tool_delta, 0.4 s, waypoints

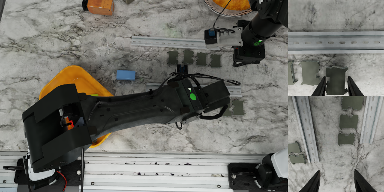R 228 613 314, -11 99 2, 9 0 100, 54. L 65 686 184, 2 96 28, 100 0 -6, 35. Camera 712, -5 95 30, 100 5 0

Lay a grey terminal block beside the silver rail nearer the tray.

R500500500 L509499502502506499487
